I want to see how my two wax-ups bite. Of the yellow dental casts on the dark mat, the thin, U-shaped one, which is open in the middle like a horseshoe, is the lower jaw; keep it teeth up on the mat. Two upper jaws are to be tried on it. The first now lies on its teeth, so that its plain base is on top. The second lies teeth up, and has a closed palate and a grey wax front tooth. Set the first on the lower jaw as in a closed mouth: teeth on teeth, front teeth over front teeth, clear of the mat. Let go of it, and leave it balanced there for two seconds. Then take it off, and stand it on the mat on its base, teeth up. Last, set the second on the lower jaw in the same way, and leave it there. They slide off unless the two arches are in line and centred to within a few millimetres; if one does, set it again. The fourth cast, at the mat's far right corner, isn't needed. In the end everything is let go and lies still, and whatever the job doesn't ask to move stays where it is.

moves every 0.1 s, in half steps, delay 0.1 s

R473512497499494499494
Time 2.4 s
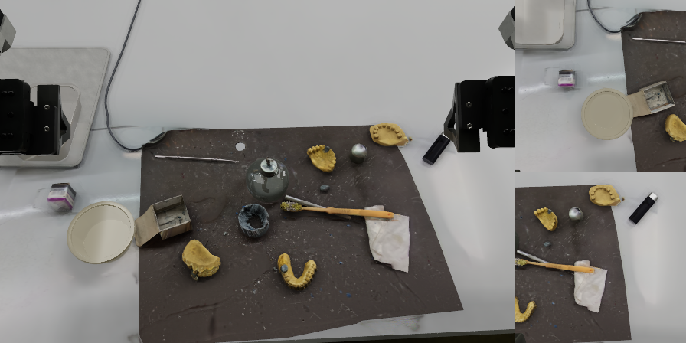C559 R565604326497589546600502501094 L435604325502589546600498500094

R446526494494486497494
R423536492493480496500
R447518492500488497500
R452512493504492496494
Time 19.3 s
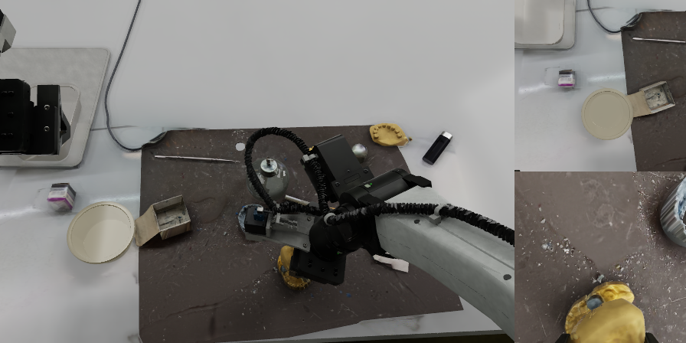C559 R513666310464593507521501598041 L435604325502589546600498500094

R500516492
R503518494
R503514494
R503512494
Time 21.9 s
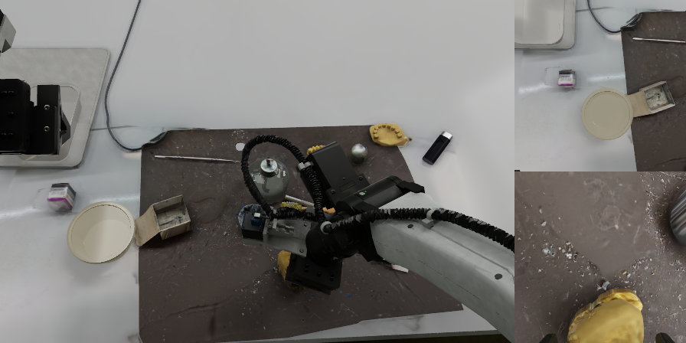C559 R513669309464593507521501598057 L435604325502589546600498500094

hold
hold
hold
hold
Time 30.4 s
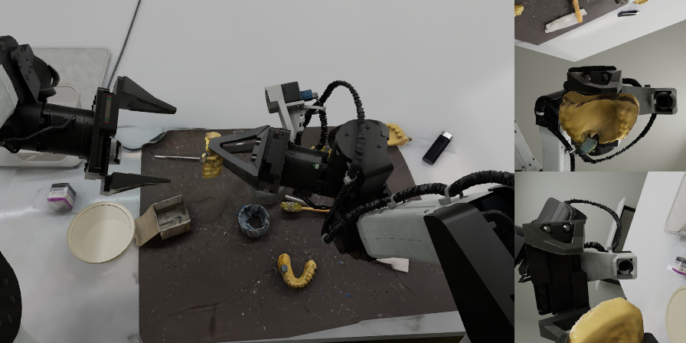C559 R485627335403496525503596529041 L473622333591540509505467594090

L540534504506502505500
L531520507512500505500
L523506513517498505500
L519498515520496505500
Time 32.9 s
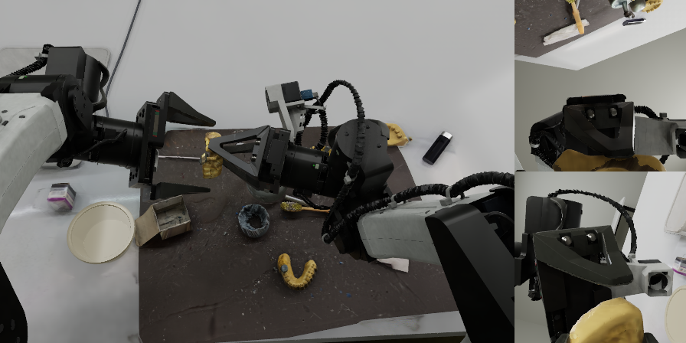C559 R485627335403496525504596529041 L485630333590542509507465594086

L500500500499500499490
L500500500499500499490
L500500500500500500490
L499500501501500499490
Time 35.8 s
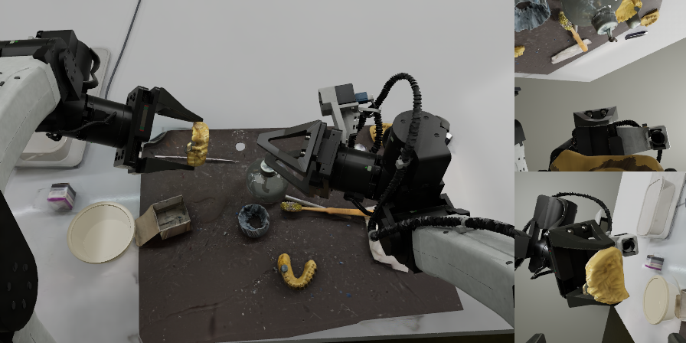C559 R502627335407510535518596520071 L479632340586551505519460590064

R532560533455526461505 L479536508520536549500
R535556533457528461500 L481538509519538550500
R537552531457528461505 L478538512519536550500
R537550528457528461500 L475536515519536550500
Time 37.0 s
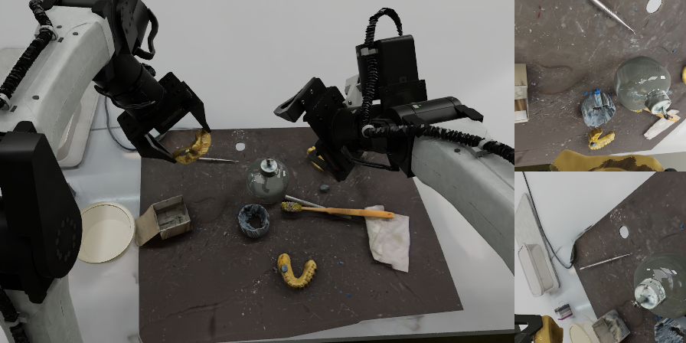C559 R515640351448573544560568458089 L475644348541591494579468552064

R536560511450532462500 L462530538526536554500
R537558510452532461500 L463528543529536554500
R537558507452532461500 L464526551532536554500
R540558504450532460500 L464524557533536552500
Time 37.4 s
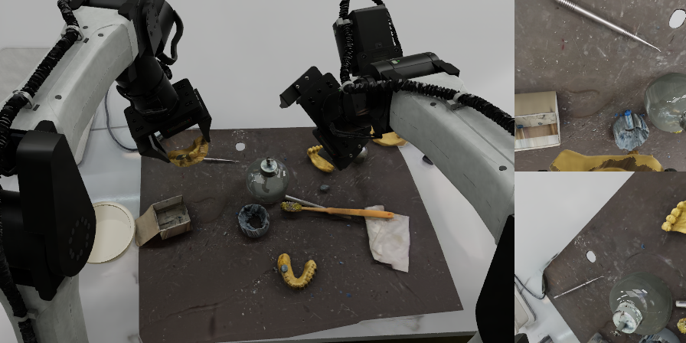C559 R519644356467587536563549440091 L473648349521598496592481535064

R541558503450532460500 L463528558532534554500
R542558498449534461500 L461532557532534554500
R544558494447534460500 L461556554529532554500
R541556488449532461500 L462572550527530550500
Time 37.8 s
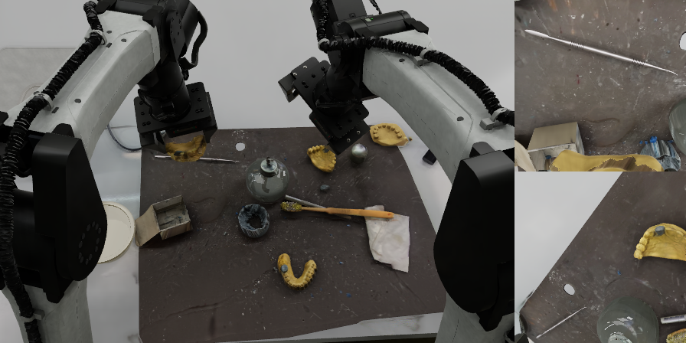C559 R522647361483595527561531427091 L472651352506600503598494521064

R536548479458524466500 L466560545524524541500
R533544468461520472500 L471552546521516530500
R528538466465518476500 L476542546521510522500
R523536475468516479500 L479542540518506519500
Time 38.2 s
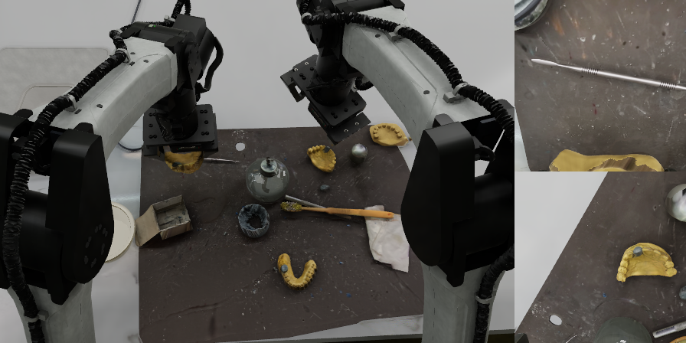C559 R525650364497599517555516418091 L470660354494600508599505510064

R520538475469514480500 L480542533513504518500
R519538471471512481500 L481536532513504518500
R517536470472510483500 L483530530513504515500
R516532471474508484500 L483526528513504515500
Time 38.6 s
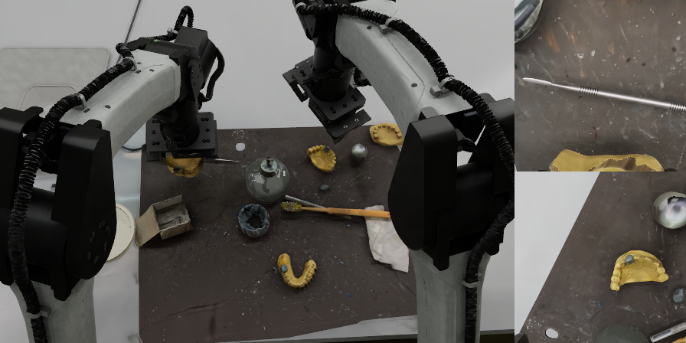C559 R527651365503599511552508415091 L470667355493599510599506509064

R513532474475508485500 L484524526512504517500
R513534474475508485500 L483524525511504515500
R513534474475508485500 L483526525511504515500
R512534473477506487500 L482522522509502517500
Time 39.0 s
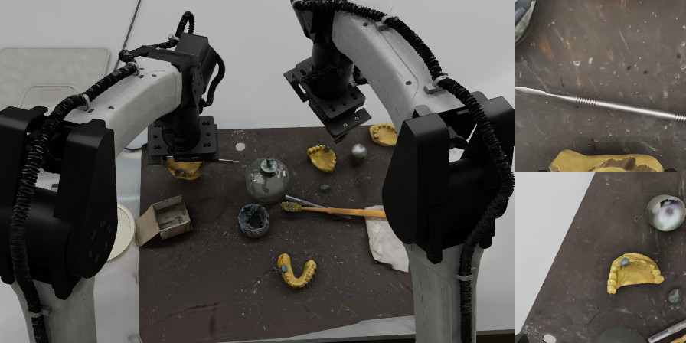C559 R528652365505600509550505414091 L470669355493599511599506509064

R512532473478506488500 L482516522509502517500
R510530471478504488500 L481510523511502515500
R510530471480504489500 L482506522511502515500
R509530473481504488500 L482506522511502515500
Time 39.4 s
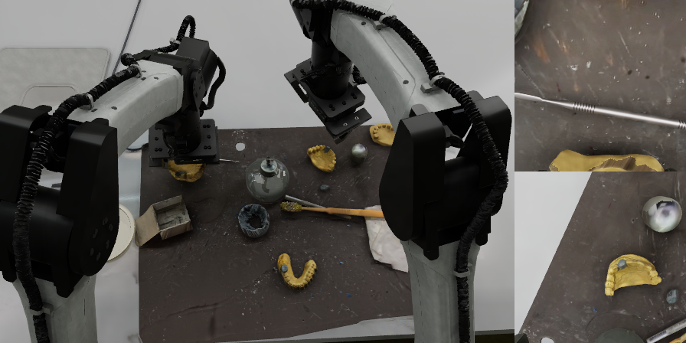C559 R528652365506600507550503413091 L470670356493599511599506509064

R509528473481504491500 L481506521509502517500
R506518479487504493500 L484506518508502515500
R507506487493502496500 L486506512505502513500
R504496493 L490502507503502508500
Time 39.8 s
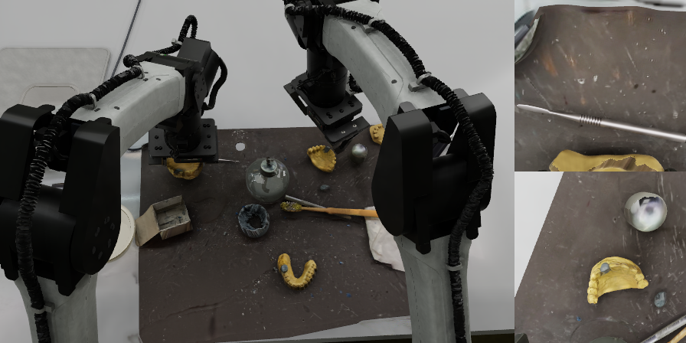C559 R529656362510599500548495413091 L468671357489598514599510508064

R501496499 L493498505
R500496500
R499496501
R499496501
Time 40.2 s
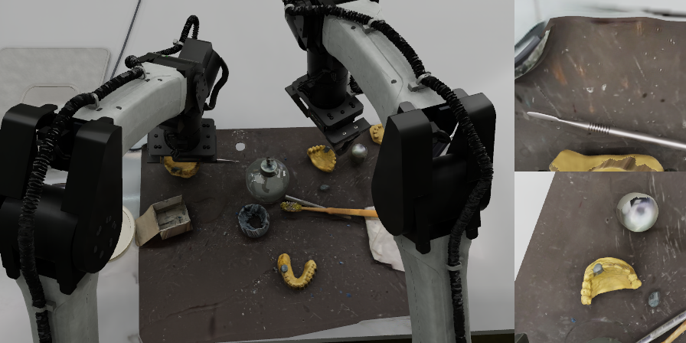C559 R529656362511599498548493412091 L467671358486598516599513507064

R499496501
R499496501
R499496501
R499496501
R499496501
R499496501
R499496501
R499496501
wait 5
L501506499
L503510500
L501518499
L501522499
L501522499
L503522503
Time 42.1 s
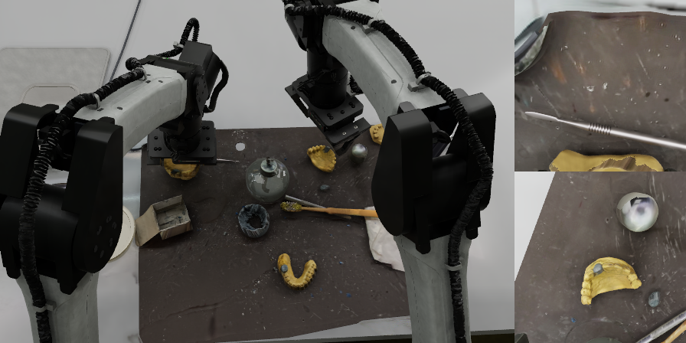C559 R529656362511599498548493412091 L467673358485598515599514507064

L503522503
L502524504
L500500500
L500500500
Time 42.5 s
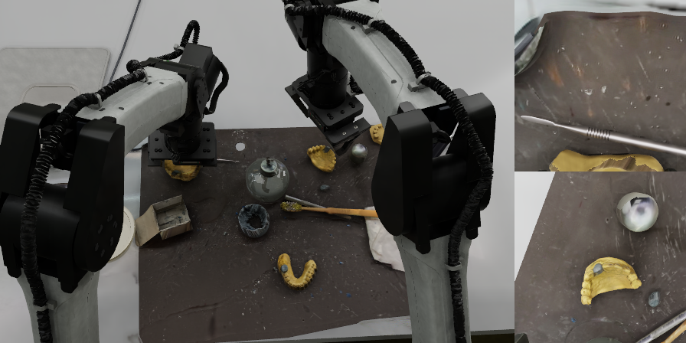C559 R529656362511599498548493412091 L467673358486598515599513507064

hold
hold
L501500499500500500520
L501500499500500500520
L501500499500500500513
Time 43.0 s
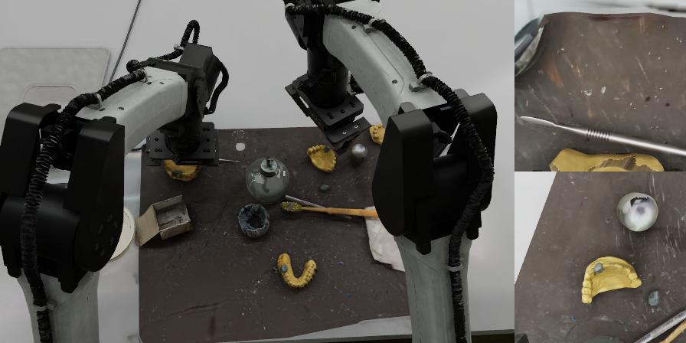C559 R529656362511599499548494412091 L467673358486598515599513507076

hold
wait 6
R499528501
R499550501
R499566499
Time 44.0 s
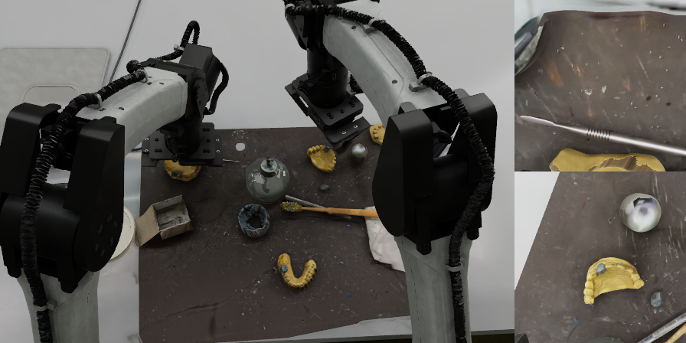C559 R529658362511599499548494412091 L467674358486598515599513507083

R499558501
R499548504
R500542506
R501544501
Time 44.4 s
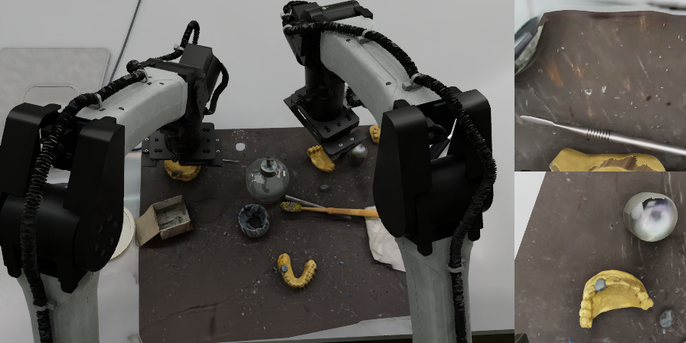C559 R529665362511599499548494412091 L467674358486598515599513507083

R503538500
R503534500
R506534497
R506534497
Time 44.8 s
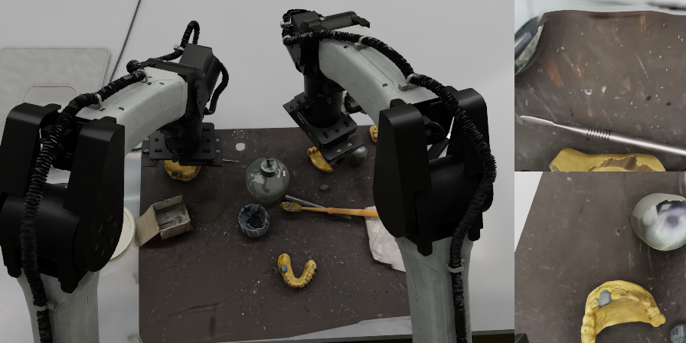C559 R529668362510599501548496412091 L467674358486598515599513507083

R507538495
R507534495
R507530493
R508526491493502499500
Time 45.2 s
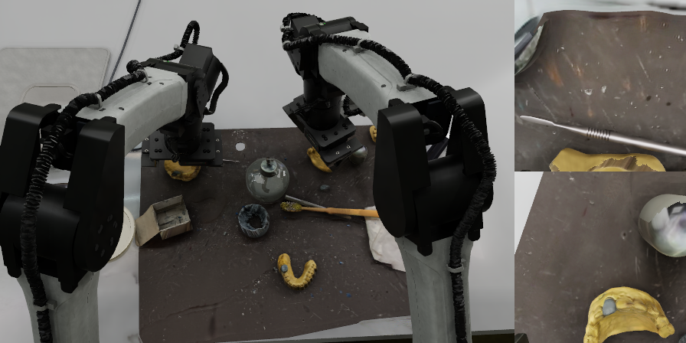C559 R529670363510599502548497412091 L467674358486598515599513507083

R508526491493502499500
R508524491493502499500
R508524491493502499500
R508524491493502499500
R505520491493500499500
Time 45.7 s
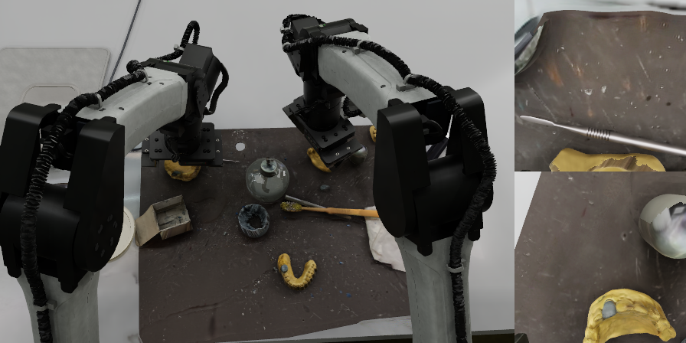C559 R529671362510599501548496412091 L467674358486598515599513507083

R503518494
R501516496
R501516496
R501512496
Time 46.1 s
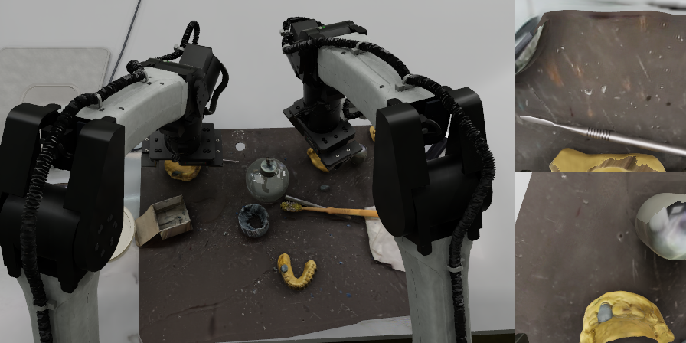C559 R529672362511599500548495412091 L467674358486598515599513507083

R501506499
hold
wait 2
R505498491500500500495
R508498486500502500495
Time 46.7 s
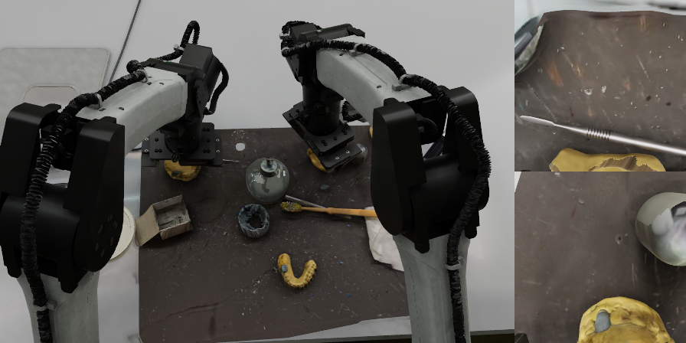C559 R529673362511599499548494413089 L467674358486598515599513507083

R508498486500502500490
R506486497504502501490
R506482500506502503490
R506480497504502501490
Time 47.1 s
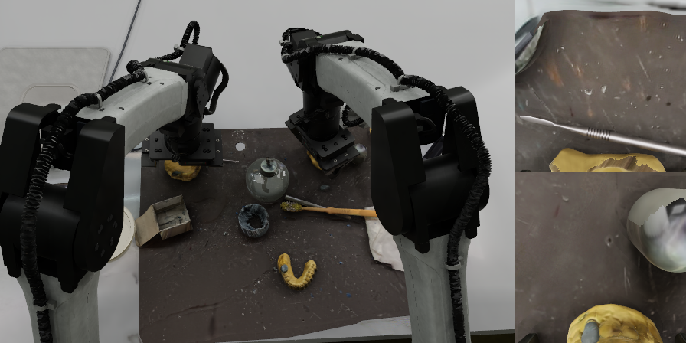C559 R529675360511599498548493413077 L467674358486598515599513507083

R507480495503502500490
R507480493501502499490
R505480494503500500490
R504480496503500500490
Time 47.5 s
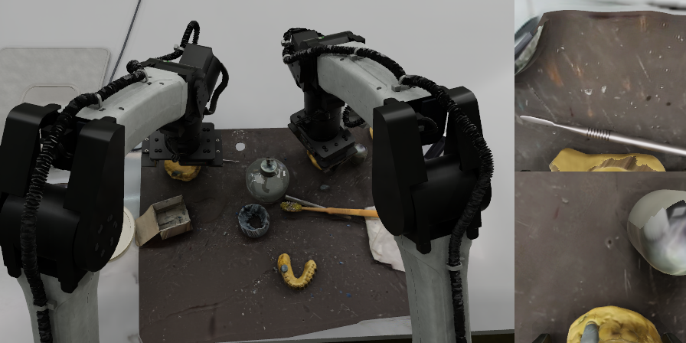C559 R530675360511599498548493413060 L467674358486598515599513507083

R503480500503500500490
R500482506503500500490
R500488503503500500490
R499492504503500500495
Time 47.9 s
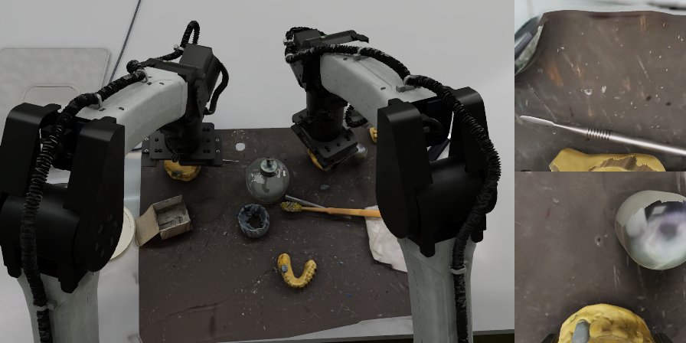C559 R530674359510599498548493412055 L467674358486598515599513507083

R499492504503500500495
R496448507503500500495 L503456497
R492402509503500500505 L505412494
R492372500510496507500 L512368492500500497500
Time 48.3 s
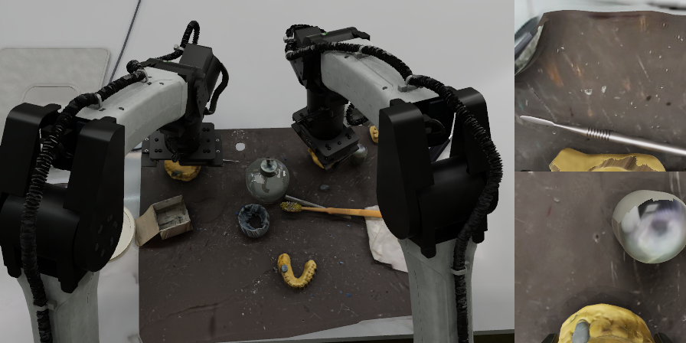C559 R530668360510599499548494412055 L467672358485598514599514507083

R491368481516490512500 L518334489501498493500
R493408455519484518500 L529346472495492482500
R488446454524478525500 L536376449486484471500
R482482464528476529500 L544418435474480463495
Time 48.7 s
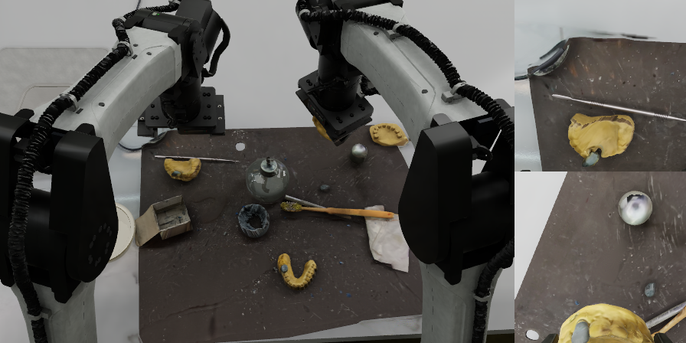C559 R530648354504599510552507415055 L471650360491598519599507509083

R474492493537474534500 L550442431470478459495
R468486511547474538500 L554448436470476456493
R464476518551472539500 L556450440471474454500
R461468519554472542500 L557446444473474453495
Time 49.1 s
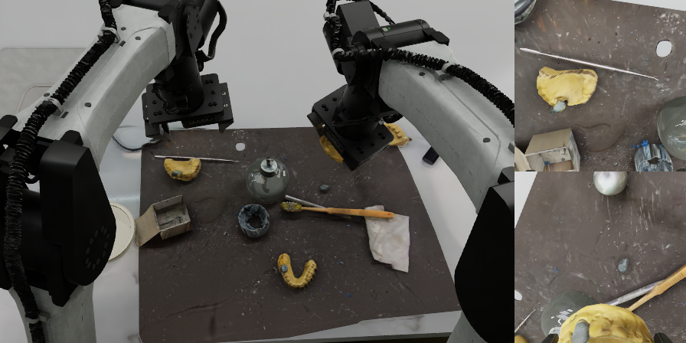C559 R531646346490597522558524422055 L478645353509599507598490519075

R460464520554470542500 L559444448473474453500
R460464517554470542500 L557438450473474453495
R460460517555470540500 L555436453473472453500
R458458516557468542500 L552434453470472453495
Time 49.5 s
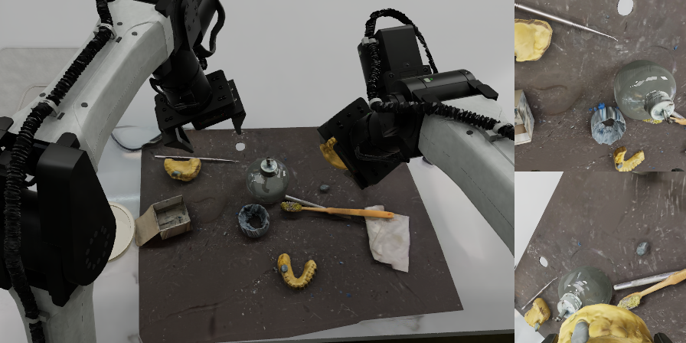C559 R529643341471588537559547435055 L487641347528596497591474531070

R458452516558468540500 L551430454470472453500
R460446514560468541500 L548426457470472453495
R459442512561466540500 L548424457470474453500
R461438510563466541500 L546424459467474453495
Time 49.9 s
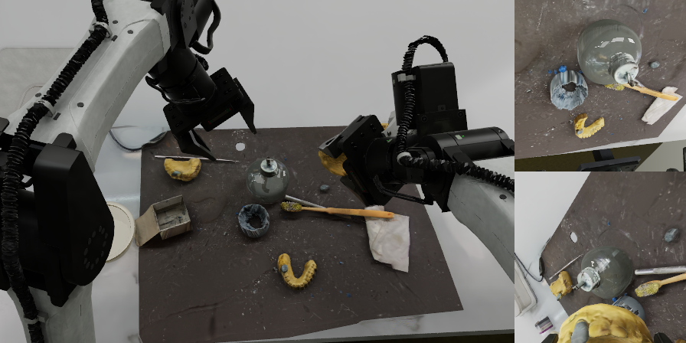C559 R528640337454574549555567451055 L494637343546588489581463546065

R461434507563466541500 L545424457466474452500
R462432503564464540500 L542426457464474453500
R462428497565464538500 L538428456461476453500
R464424494567464540500 L537432457459476454500
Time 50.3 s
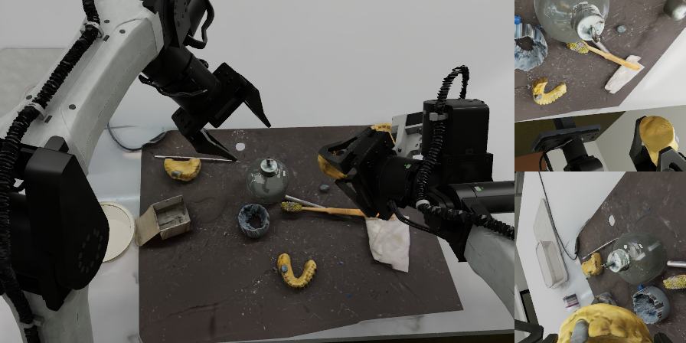C559 R526637334437554556545584470055 L500630339564575484567456559062

R466422490568464538500 L535434462457478455500
R467418486567464540500 L533434465456478454500
R468416481567464540500 L530430468457480455500
R471412476568464538500 L527428471459480454500
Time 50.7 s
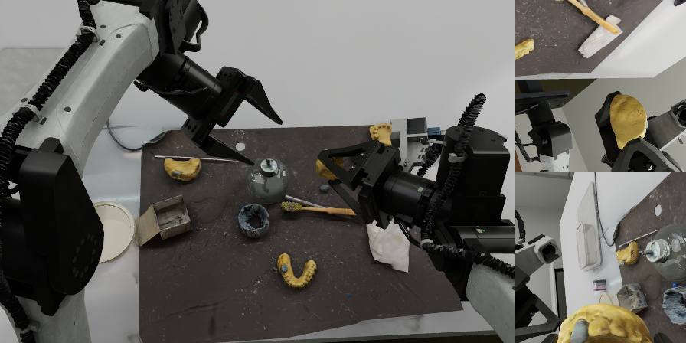C559 R523633331424530558532595492055 L504626335577560478554458573062

R473412470569464537500 L526426475459480454500
R478424477558470526500 L518436481469484463500
R482438481545476517500 L511446491482490472500
R485450484534482510500 L506454497491494481500
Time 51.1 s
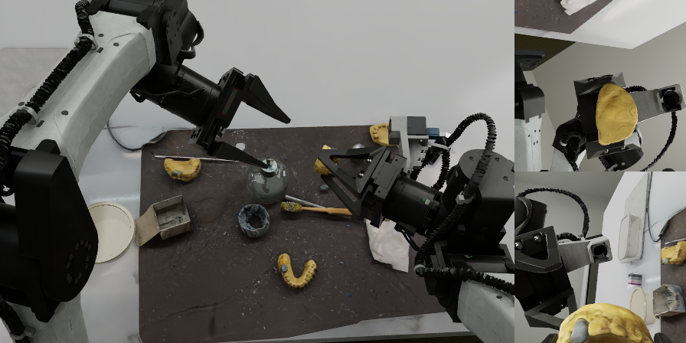C559 R521627329416508554517598513055 L507621333586545475543464583062

R488462486526486505500 L503462497495494485500
R491478489519490504500 L500464497495496487500
R493488490514490502500 L500466497497496489500
R493490490513492501500 L498472496498496490500
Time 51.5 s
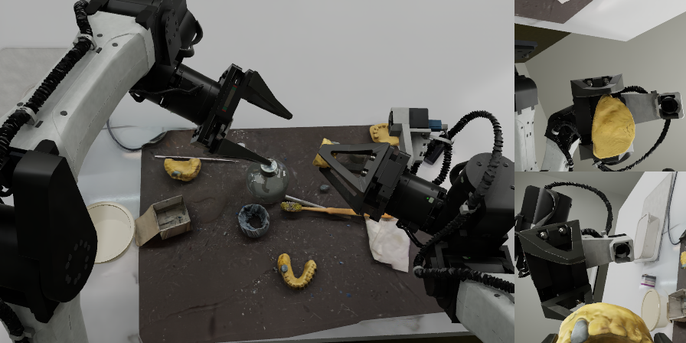C559 R520623329415503552515597519055 L508619333588542476540464584062

R494490492513494501500 L500476494498498493500
R497486494514496499500 L500484494
R497484497514498499500 L500496497
R500486500511498500500
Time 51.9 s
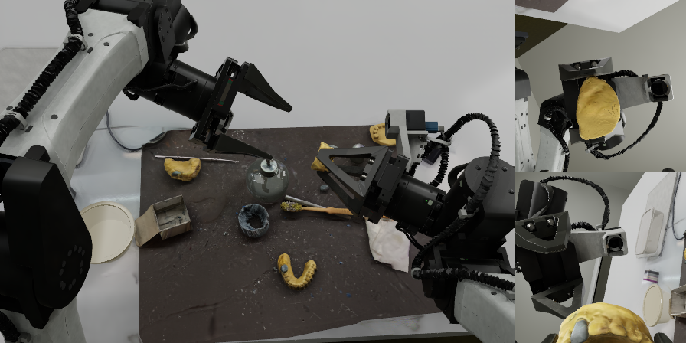C559 R520624328413501550514597521055 L508616332590538477538462584062

R500490500508500500500 L499504499
R500494500 L499504499
R501498501 L500504500
L500504500
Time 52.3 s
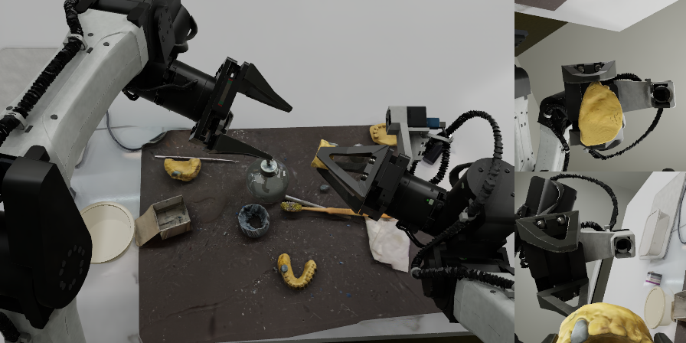C559 R520622328413499549514596525055 L508616332589538477538462585062

L500504503
L500504503
L500504503
L500504503
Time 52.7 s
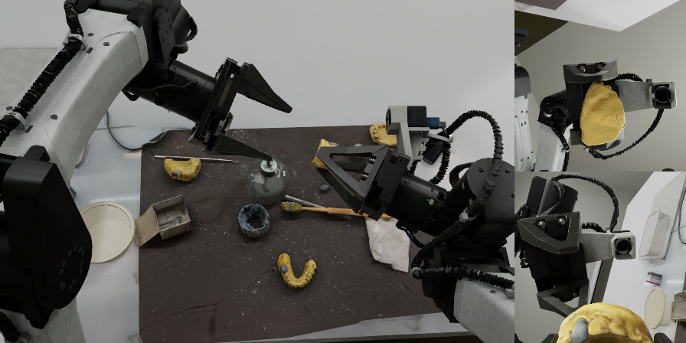C559 R520622328413499549514596525055 L508615332589538477538463585062

L500504503
L500504503
L500504503
L500506503
L500506503
L500506503
L500506503
L521516495500498503500
L538526489
L547532484502496504500
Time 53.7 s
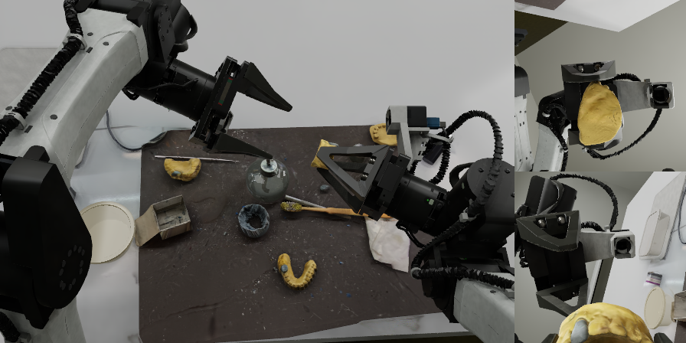C559 R520622328413499549514596525055 L509618332589538477537466586062

L546514483507498501500
L539494490514498499500
L531488496517498496500
L528494496515498498500
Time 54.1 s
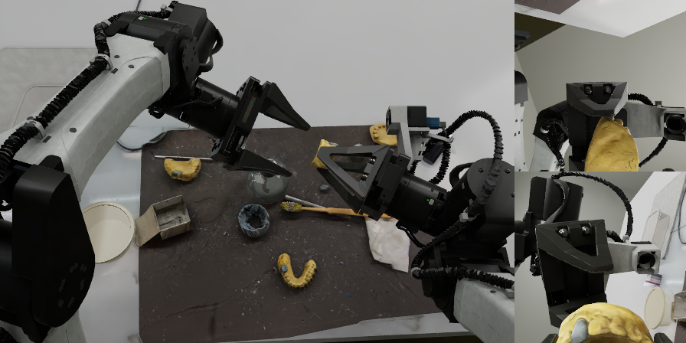C559 R520622328413499549514596525055 L515622330589539476537468587062

L527498492513498498500
L525496491513500498500
L524490492514500497500
L522488493514500497500
